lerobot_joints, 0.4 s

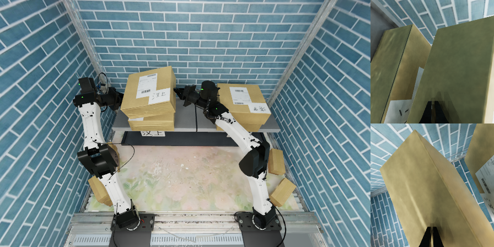R joints 33 127 131 -4 -23 112, 512 105 408, 56 83 -1, -33 22 -92, 2. L joints 22 121 138 -60 54 -41, 518 364 352, 69 -59 -41, 19 -40 90, 3. Camera -103 70 881, 64 -2 -77, -1 -100 2
{"right_j1.pos": 33.1, "right_j2.pos": 126.9, "right_j3.pos": 131.2, "right_j4.pos": -4.2, "right_j5.pos": -23.0, "right_j6.pos": 112.4, "right_grip.pos": 2, "left_j1.pos": 22.3, "left_j2.pos": 121.3, "left_j3.pos": 137.6, "left_j4.pos": -60.4, "left_j5.pos": 54.0, "left_j6.pos": -41.2, "left_grip.pos": 3}

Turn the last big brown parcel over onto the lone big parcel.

{"right_j1.pos": 35.6, "right_j2.pos": 128.2, "right_j3.pos": 120.4, "right_j4.pos": -0.1, "right_j5.pos": -24.3, "right_j6.pos": 113.3, "right_grip.pos": 3, "left_j1.pos": 19.9, "left_j2.pos": 119.0, "left_j3.pos": 126.2, "left_j4.pos": -54.0, "left_j5.pos": 59.5, "left_j6.pos": -39.1, "left_grip.pos": 4}
